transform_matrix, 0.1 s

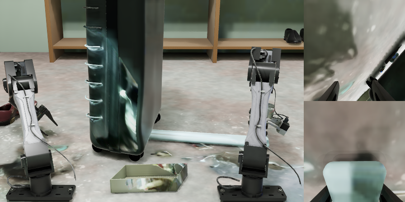R 354 -424 21, -1 0 -100, -98 21 1, 69. L 421 399 44, 8 -66 -75, 43 -65 62, 53. Camera -1019 -22 663, 94 0 -33, 1 -100 0
right matrix: -0.208 -0.978 -0.009 0.354 -0.978 0.208 0.004 -0.424 -0.002 0.010 -1.000 0.021; gripper: 0.069
left matrix: 0.898 0.433 0.083 0.421 0.375 -0.651 -0.660 0.399 -0.232 0.623 -0.747 0.044; gripper: 0.053

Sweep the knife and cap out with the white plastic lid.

right matrix: -0.208 -0.978 -0.012 0.355 -0.978 0.208 -0.005 -0.426 0.007 0.010 -1.000 0.023; gripper: 0.064
left matrix: 0.897 0.434 0.082 0.420 0.375 -0.650 -0.661 0.399 -0.233 0.624 -0.746 0.044
